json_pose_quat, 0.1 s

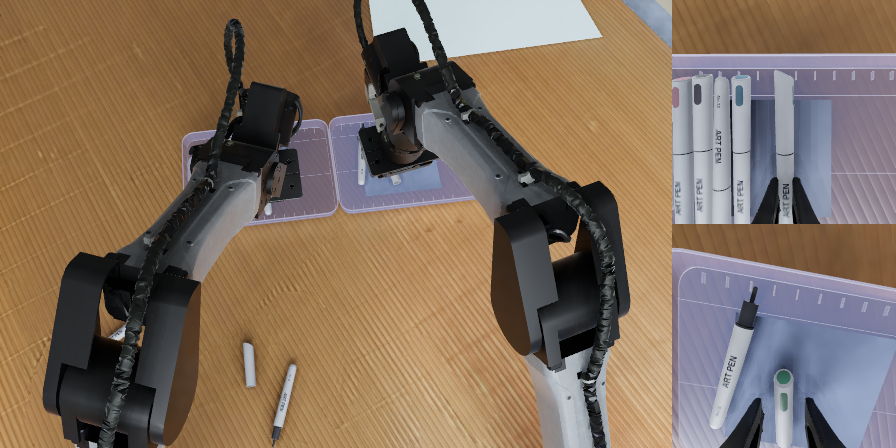R 494 -100 20, 22 5 -97, 20 -98 0, 31. L 484 82 22, 44 1 -90, 3 -100 0, 11. Camera 76 22 798, 39 -4 -92, -10 -99 0
{"right": {"position": [0.494, -0.100, 0.020], "rotation": [0.011, -0.988, -0.099, -0.114], "gripper": 0.031}, "left": {"position": [0.484, 0.082, 0.022], "rotation": [0.004, -0.974, -0.016, -0.226], "gripper": 0.011}}

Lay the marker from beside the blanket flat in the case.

{"right": {"position": [0.493, -0.101, 0.015], "rotation": [0.013, -0.988, -0.101, -0.113], "gripper": 0.032}, "left": {"position": [0.484, 0.083, 0.020], "rotation": [0.004, -0.974, -0.017, -0.225], "gripper": 0.000}}
